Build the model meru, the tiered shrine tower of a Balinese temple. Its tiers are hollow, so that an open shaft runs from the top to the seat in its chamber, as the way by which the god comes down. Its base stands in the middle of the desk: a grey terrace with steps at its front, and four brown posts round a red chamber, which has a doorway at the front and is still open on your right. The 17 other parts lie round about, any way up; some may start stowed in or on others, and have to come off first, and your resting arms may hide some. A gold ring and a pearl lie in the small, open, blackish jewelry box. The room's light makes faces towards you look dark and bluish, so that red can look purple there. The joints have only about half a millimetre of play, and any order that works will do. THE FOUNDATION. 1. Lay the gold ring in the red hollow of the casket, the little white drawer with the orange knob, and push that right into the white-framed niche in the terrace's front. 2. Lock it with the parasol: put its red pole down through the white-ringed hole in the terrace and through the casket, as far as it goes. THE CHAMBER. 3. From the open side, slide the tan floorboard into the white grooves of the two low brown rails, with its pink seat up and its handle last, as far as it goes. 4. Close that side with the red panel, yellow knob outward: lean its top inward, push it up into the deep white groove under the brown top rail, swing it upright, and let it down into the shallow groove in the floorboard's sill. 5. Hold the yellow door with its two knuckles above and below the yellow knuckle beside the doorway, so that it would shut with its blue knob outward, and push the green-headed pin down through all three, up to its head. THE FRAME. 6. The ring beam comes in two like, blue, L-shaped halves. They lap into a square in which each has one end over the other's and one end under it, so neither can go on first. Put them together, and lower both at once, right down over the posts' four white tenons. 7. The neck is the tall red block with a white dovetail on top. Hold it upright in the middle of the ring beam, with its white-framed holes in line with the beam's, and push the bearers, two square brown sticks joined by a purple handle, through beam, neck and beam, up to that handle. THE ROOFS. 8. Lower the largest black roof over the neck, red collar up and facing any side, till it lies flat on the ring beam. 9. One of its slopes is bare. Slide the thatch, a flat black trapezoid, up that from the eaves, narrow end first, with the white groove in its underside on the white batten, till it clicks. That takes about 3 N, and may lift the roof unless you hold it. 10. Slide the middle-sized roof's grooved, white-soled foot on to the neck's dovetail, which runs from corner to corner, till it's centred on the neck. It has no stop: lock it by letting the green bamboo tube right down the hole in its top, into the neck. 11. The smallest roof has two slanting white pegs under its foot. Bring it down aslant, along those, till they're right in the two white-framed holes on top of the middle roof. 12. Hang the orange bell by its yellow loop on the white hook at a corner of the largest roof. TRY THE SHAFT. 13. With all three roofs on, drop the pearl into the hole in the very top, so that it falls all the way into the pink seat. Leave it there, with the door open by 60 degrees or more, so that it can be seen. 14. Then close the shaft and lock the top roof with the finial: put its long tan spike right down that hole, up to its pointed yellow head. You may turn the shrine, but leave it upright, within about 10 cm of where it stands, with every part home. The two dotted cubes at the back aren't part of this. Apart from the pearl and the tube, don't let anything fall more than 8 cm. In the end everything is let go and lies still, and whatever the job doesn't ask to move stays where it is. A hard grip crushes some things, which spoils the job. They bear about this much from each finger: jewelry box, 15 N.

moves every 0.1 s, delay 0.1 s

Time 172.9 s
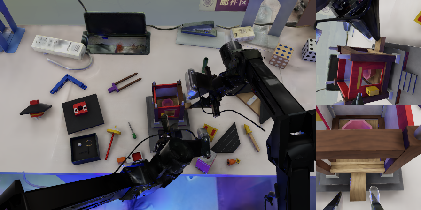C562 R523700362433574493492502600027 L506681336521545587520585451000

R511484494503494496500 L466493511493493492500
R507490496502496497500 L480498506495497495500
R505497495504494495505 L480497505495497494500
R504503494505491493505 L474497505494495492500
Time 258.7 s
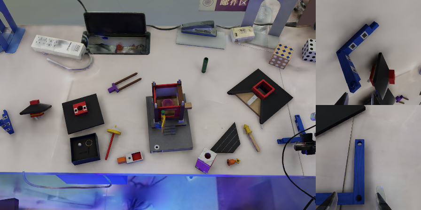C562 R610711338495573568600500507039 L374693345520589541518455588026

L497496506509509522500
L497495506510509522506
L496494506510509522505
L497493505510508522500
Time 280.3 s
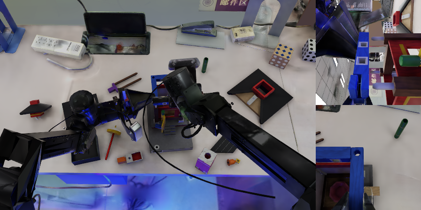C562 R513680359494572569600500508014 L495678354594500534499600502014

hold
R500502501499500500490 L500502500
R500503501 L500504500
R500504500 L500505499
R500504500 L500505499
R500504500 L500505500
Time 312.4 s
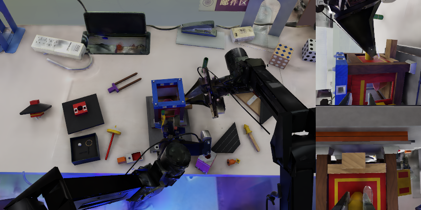C562 R515698360413549492508499400014 L511688342520528594507595470019

hold
R499501500500500501500
R499503500500500502500
R499504500500500503500
R499506500499500503500
R499506500
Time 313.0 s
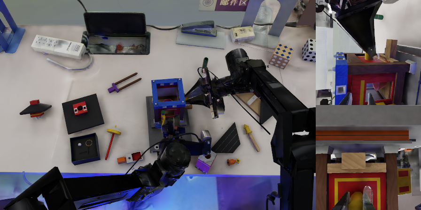C562 R515698360411546493508499400014 L511688342520528594507595470019

R499505500
R500506500
R500506500
R500505500
R500505500
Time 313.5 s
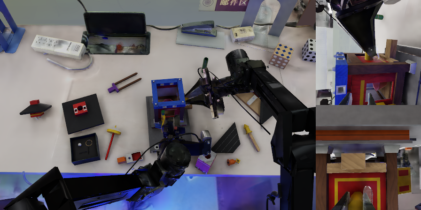C562 R515698360411545492508499400014 L511688342520528594507595470019

R500505500
R500505500
R500504500
R500504500
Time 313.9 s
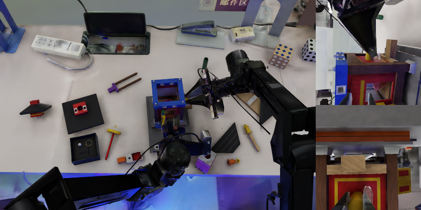C562 R515698361411544492508499400014 L511688342520528594507595470019

R500504500
R500503500
R500503500
R501503500
R501503500
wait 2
R500501500500501499514
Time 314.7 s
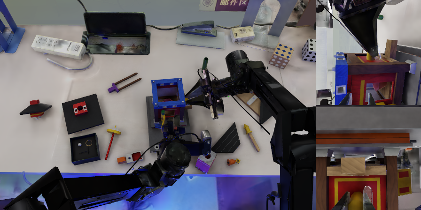C562 R515698360411544492508499400014 L511688342520528594507595470019

R500501500500501499510
R499496501501500501505
R498493501502499503500
R498493501502499503500
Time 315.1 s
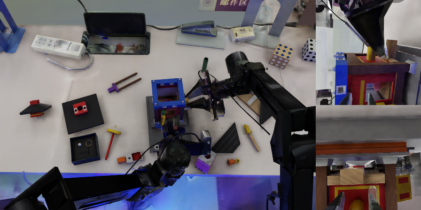C562 R516700361412547493507498400024 L511688342520528594507595470019

R498494500
R499496500
R499497500
R499498500
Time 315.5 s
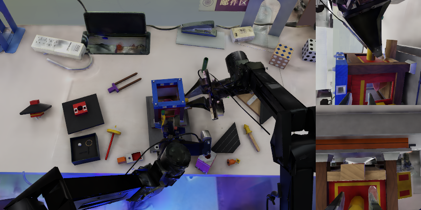C562 R515700361411545493507498400024 L511688342520528594507595470019

hold
hold
hold
hold
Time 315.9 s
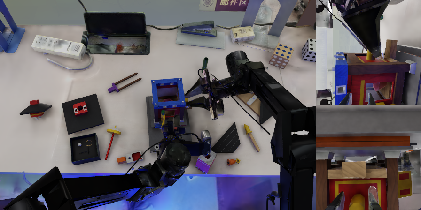C562 R515699361411545493507499400024 L511688342520528594507595470019

hold
R506497500 L498488491
R511494501 L496476481
R511495501 L496478483
R512496501 L491478495498500505500
R513495500 L486475504495500512500
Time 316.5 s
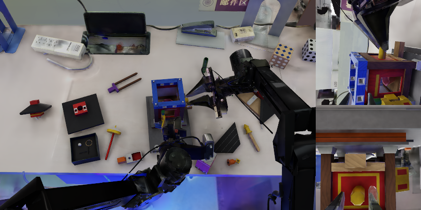C562 R519697361411545493508500400024 L510680337520529594506595470019

R513495501 L487469507495501512500
R509499500 L484478511493502515500
R503502499 L479489516490503519500
R501504499 L473496517488503520500
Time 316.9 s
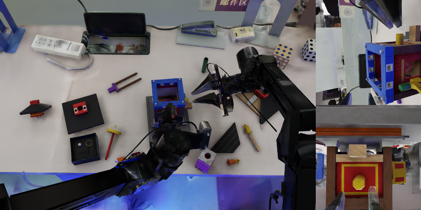C562 R522695361411545493508500400024 L504669342516538591490592463019

R501504500 L472502515487504520500
R501503499 L471508512485505519500
R501503500 L469510511485505518500
R501503500 L467513508484505517500
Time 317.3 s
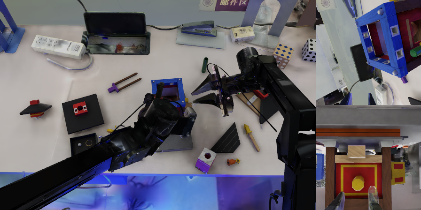C562 R522695361411545493508500400024 L493669348509555583470581449019

R500502500 L467515505483505517500
L466516502482505515505
L464516500481505514500
L463516497480506512500
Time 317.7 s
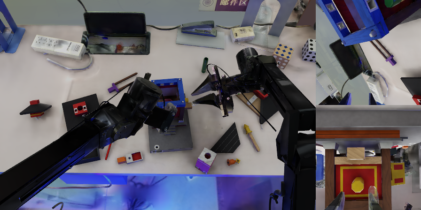C562 R522696361411545493508499400024 L480673351501572569455562436023

L463515493479506511500
L462514489478506509500
L462514486478506508500
L476510488485504505500
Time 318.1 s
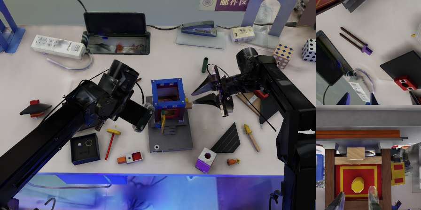C562 R522696361411545493508499400024 L465677350495586550446540426023

L478510485485504503500
L474511482481505502500
L477509486485504502500
L478511483484504501500
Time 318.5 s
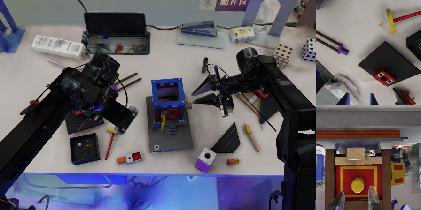C562 R522696361411545493508499400024 L456680346493594535443525422023

L477512478481504499500
L480510482485503500500
L483517481486503499500
L485525480485503497500
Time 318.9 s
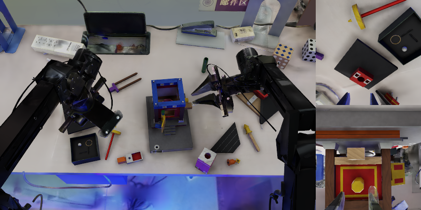C562 R522696361411545493508499400024 L449683341495598519441513421023

L483526480485502497500
L488529483489502497500
L494530485491502497500
L496527489493502497500
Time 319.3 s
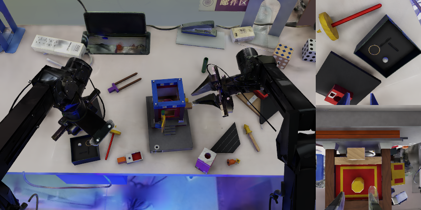C562 R522696361411545493508499400024 L444694336498600505440503420023

L497522492495501497500
L498516493496501498500
L500513494497501499500
L501513495497501499500
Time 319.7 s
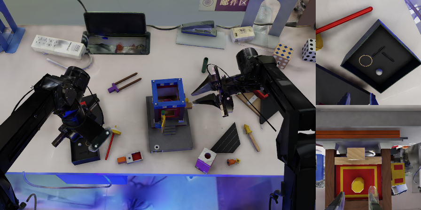C562 R522696361411545493508499400024 L442700335499600503440502420023

L501513494497501499500
L501511494497501499500
L501509495
L501509495
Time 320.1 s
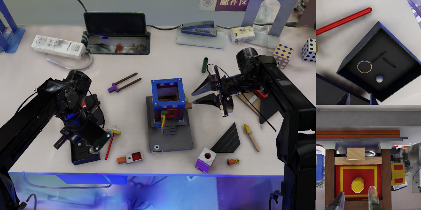C562 R522696361411545493508499400024 L443704335499600503440502420023

L500510494
L500508494
L501505494
L501503494
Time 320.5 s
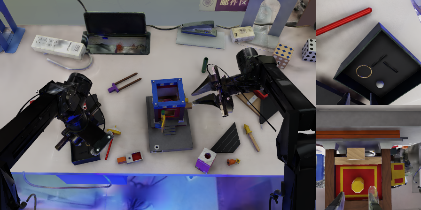C562 R522696361411545493508499400024 L442706335499600503440502420023

L501503494
L501502494
L501502494
L500502494
